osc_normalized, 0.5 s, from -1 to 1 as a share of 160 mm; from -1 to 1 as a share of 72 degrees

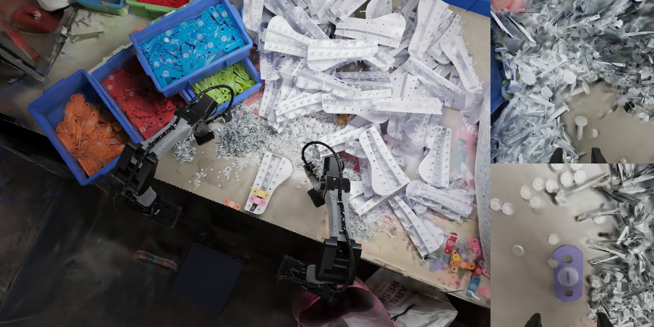R 282 -232 47, -1 -1 -100, 80 -61 0, 38. L 323 232 49, 12 -11 -99, -65 -76 1, 20. Camera 51 -40 1408, 16 7 -98, 41 -91 0

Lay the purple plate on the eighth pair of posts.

[0.000, -0.004, -0.014, 0.000, 0.000, 0.000, 0.16, -0.005, 0.000, -0.015, 0.002, 0.009, 0.000, 0.58]
